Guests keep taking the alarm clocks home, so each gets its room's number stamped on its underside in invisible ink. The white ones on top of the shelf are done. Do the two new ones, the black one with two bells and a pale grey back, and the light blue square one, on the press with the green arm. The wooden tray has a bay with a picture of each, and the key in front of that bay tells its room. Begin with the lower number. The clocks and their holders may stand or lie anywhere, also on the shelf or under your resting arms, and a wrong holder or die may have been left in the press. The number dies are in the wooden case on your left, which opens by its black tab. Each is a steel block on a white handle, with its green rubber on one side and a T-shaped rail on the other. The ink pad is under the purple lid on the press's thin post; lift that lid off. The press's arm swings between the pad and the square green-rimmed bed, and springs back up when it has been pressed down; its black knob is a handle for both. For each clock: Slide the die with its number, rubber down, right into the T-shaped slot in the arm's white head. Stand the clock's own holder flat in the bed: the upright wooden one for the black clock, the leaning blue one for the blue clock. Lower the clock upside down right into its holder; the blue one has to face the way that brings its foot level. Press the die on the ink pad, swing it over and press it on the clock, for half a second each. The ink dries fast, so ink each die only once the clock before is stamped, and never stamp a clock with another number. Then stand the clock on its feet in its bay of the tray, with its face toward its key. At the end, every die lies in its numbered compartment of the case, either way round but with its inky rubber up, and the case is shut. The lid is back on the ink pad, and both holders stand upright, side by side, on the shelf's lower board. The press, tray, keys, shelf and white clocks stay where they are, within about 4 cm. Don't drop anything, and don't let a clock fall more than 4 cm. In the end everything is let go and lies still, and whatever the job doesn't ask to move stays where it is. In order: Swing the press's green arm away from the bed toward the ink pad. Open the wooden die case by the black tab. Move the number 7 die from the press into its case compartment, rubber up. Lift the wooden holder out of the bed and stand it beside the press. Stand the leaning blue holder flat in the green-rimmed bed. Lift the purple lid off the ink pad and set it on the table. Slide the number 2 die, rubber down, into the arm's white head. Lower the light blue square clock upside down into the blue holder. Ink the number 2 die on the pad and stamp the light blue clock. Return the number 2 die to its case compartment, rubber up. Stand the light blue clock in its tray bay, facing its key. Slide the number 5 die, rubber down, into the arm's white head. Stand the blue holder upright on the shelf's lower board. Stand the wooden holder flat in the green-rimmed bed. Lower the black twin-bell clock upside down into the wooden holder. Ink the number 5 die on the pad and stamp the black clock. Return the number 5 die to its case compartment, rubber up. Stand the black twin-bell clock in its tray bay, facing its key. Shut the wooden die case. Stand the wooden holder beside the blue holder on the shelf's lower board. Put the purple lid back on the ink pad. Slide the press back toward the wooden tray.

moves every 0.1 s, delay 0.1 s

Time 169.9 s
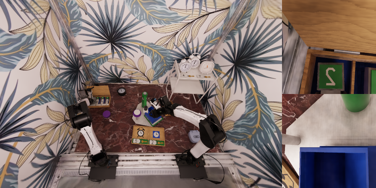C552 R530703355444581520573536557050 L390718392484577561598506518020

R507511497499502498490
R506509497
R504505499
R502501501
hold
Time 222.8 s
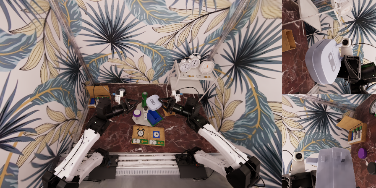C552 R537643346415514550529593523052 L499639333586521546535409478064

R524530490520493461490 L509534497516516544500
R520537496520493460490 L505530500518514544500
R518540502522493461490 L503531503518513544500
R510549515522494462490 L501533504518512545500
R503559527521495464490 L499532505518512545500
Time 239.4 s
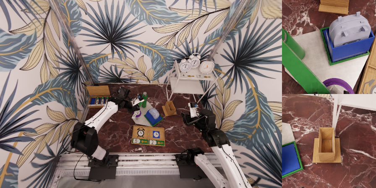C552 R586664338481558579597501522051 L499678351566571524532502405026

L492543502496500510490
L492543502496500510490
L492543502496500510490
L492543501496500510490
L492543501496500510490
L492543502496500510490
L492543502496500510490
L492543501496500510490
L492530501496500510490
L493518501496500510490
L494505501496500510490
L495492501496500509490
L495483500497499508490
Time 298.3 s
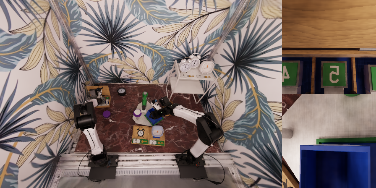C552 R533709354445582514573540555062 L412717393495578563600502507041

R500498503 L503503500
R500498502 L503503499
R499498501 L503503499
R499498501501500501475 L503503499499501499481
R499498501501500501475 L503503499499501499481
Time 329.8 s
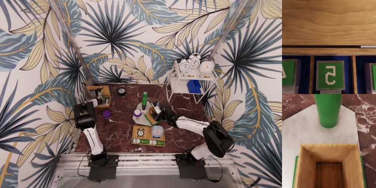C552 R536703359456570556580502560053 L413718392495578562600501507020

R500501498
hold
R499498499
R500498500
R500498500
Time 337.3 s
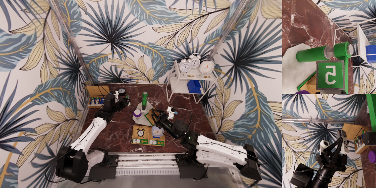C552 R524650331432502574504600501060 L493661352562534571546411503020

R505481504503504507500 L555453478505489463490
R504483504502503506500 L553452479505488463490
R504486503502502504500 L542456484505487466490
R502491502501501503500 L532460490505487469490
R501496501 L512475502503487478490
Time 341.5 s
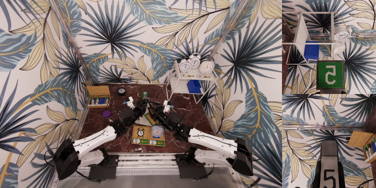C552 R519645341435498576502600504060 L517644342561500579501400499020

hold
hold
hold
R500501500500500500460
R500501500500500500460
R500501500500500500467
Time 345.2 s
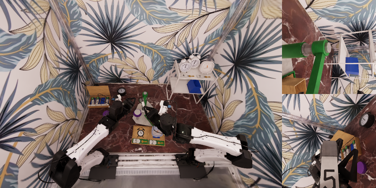C552 R511645330445526579551586507020 L490663358546539580549414514064

R507549484504514448490 L474547550492506537519
R510551484505514449490 L472551551491505538512
R512555484506514450490 L468554552491503538516
R513557483507514451490 L466554552491502539509
R514560483508513452490 L462553553491501540509
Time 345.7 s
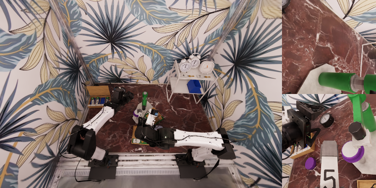C552 R507665321474548584590544502020 L480681380527563572581444518088

R515559483510512452490 L459553554491499541500
R520546496510511460490 L456553554491499541500
R522530508511509467490 L455553553491498541500
R524507520510506479490 L458552546491498536500
R519493525510503487490 L462550539492497531500
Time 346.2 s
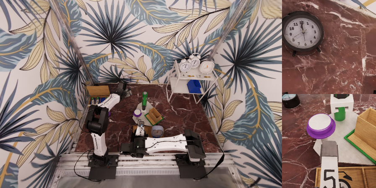C552 R507683317499552585600509496020 L470697401500574567596481520090

R516488525510502491490 L470546528493497522500
R514489521509501492490 L476543522495497515500
R514489513509500492490 L483531512497497509500
R513488509508500493490 L487520506498497506500
R513488506508501493490 L491511503500497504500
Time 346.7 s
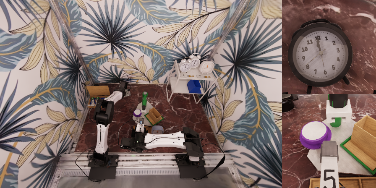C552 R508683323501551586600507495020 L463709409488577563598498520090

R514489506508501493490 L493507504500497504500
R514489506508501493490 L493507503500497503500
R514489506508501493490 L493508503500497503500
R513490505507501493490 L494509502500498503500
R511492504506501494490 L495509501
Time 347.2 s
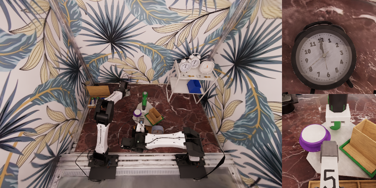C552 R509681324502548588600504495020 L462710410486576563598500522090

R508495503504501496490 L497505501
R505498502 L498502500
R502499501
hold
hold
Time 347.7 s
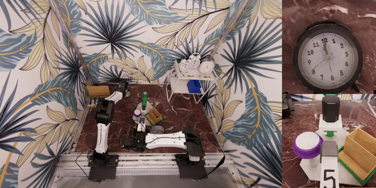C552 R512680325505544590600500495020 L462711410484576563597502522090

L501501499
L500502498
L500501498
L500502498
L500502498
L500502498
L500502498
L500501499
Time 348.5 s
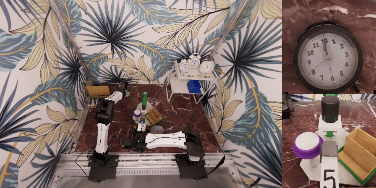C552 R512680325505544590600500495020 L462711410484576563597502522090

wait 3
R499500502
R500500505
R500499508
R501500510
R502501509
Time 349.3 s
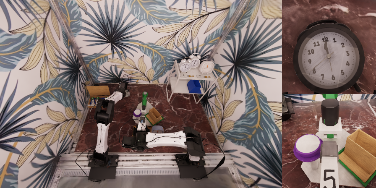C552 R512679327505544590600503494020 L461711410484576563597502522090

R502502509
R500503505
R499503503
R499504500
R499504500
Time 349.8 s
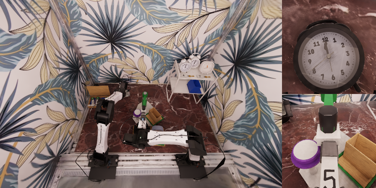C552 R512678329505544590600502494020 L461711410484576563597502522090

R500504500
R500504500
R500504500
R500503500
hold
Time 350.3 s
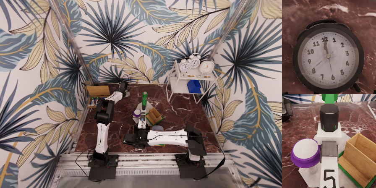C552 R512679329505544590600500495020 L462711410484576563597502522090

hold
hold
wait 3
R501500501
R501501502
R501501502
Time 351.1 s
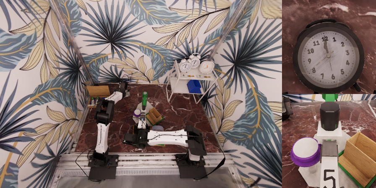C552 R512679329505545589600500495020 L462711410484576563597502522090

hold
R499501501
R499502501
R499503501
R499504501
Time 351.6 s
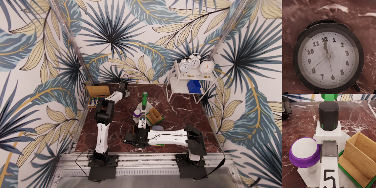C552 R513680330505545589600500495020 L462711410484576563597502522090

R499501502
R499498503
R500499504
R500500506
R500500507
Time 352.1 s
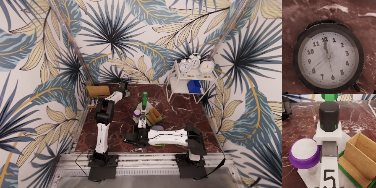C552 R513680331504544589600501495020 L462711410484576563597502522090

R500500509
R500501510
R500501510
R499501507
R499501506
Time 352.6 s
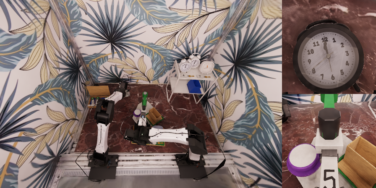C552 R513680334505544590600500494020 L462711410484576563597502522090

R498501507
R498501505
R498501504
R498501501
R498501501
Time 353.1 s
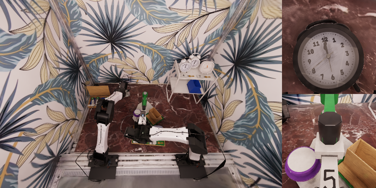C552 R513680336505544590600499495020 L462711410484576563597502522090

R498501501
R498501501
R498501501
R498501501
R498501501
R498501501
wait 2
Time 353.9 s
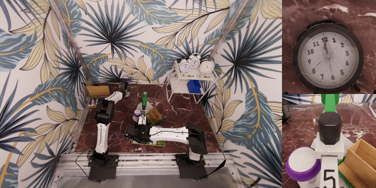C552 R513680336505544589600500495020 L462711410484576563597502522090

hold
L499506503
L497512507499500499500
L496518511
L495525512
L496527511
L497523512
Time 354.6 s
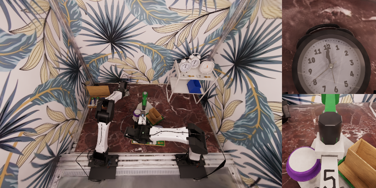C552 R513680336504544589600500495020 L460715413484577562597501523090

L499514514
L499508514
L499506513
L498507511
L499510506
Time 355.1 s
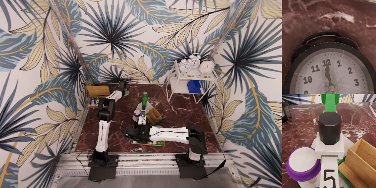C552 R513680336504544589600500495020 L459716419485575564597500523090

L499513503497501500500
L499514503496501500500
L499514503497501500500
L498513504497501500500
L498513503497500501500
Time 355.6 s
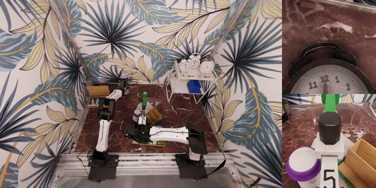C552 R513680336504544589600500495020 L458716422485575564597500522090

L498512504497500501500
L499513501497500501500
L499514498496500501500
L499514496497500501500
L499513497497500500500
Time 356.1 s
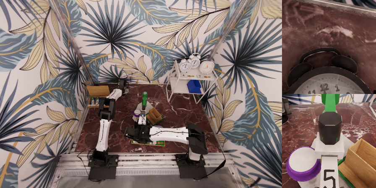C552 R513680336504544589600500495020 L458716424485575564597500522090

L499513497
L499513497
L499512497
L499509497
L500505498
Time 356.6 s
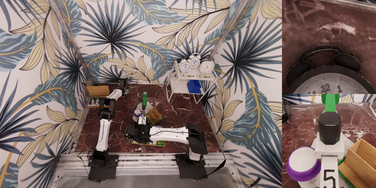C552 R513680336504544589600500495020 L458719423485576563597500523090

L500502498
L500502499
L500502499
L500502499
L500502499
L500502499
L500502499
L500502499
hold
L500502499
L500502499
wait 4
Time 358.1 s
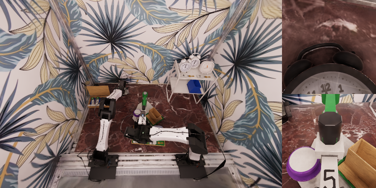C552 R513680336504544589600500495020 L458719423485577562597500522090

hold
L500499500500500500478
L500499500500500500478
L500500500500500501483
L500499500500500501483
L500499500500500500483
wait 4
L500486499
L500472499
L501462489500504501490
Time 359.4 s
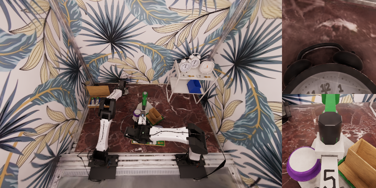C552 R513680336504544589600500495020 L458719423485577562597501522086

L502453479501507500490
L504456467502511500490
L506458462505514499490
L507461468508515498490
L509463474512515497490
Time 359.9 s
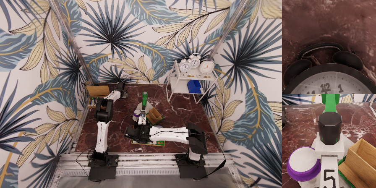C552 R513680336504544589600500495020 L457717405490584554599505511086

L510463478513516497490
L510463478514516497490
L510463478513516497490
L510465477513517497490
L510465479513516496490
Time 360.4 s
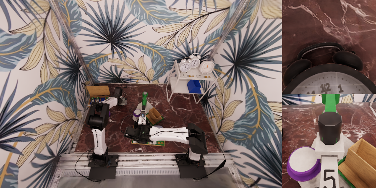C552 R513680336504544589600500495020 L458717387501584554600503493086

L511467477513517496490
L511468478513516496490
L511470479513516496490
L510471492513512497490
L509478502513509497490
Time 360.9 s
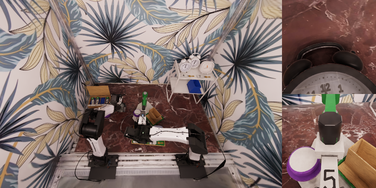C552 R513680336504544589600500495020 L459716372513583554597501475086

L508484508513507497490
L507489507512505497490
L506486509511504497490
L506487510510503497490
L505490510508503497490
